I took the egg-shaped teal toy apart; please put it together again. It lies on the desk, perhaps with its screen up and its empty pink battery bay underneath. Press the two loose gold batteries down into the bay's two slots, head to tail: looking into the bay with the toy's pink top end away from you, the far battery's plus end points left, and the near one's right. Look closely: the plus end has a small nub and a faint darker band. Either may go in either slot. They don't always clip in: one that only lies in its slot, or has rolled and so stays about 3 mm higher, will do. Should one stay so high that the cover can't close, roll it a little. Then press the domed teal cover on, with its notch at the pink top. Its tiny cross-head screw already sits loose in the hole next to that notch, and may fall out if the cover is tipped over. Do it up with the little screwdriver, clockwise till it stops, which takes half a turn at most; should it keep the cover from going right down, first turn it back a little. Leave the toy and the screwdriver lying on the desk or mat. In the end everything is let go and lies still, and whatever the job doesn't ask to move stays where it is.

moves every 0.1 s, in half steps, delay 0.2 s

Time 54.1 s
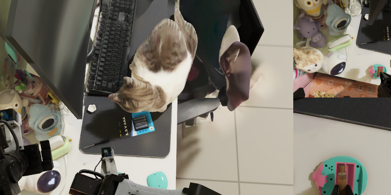C564 R480763309495591541599500514010 L433701312492587548598498519095

hold
hold
hold
hold
hold
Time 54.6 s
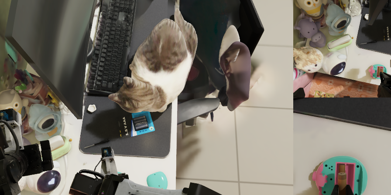C564 R480763309495591541599500514010 L433701312492587548598498519095

hold
hold
hold
hold
hold
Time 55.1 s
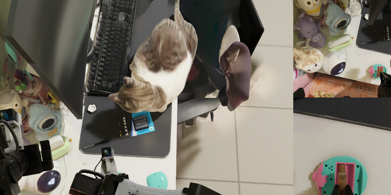C564 R480763309495591541599500514010 L433701312492587548598498519095

hold
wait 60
R503506502500502500500
R507512504500506500500
R510516506500506500500
R509514508500508500500
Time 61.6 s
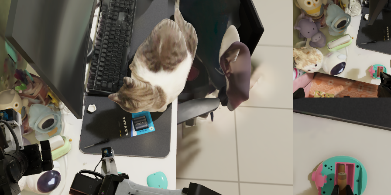C564 R480764309496591541599499513010 L433701312492587548598498519095

R508512509501510503500
R507512511501510503500
R507510508501510503500
R505506507501508503500
R502502505
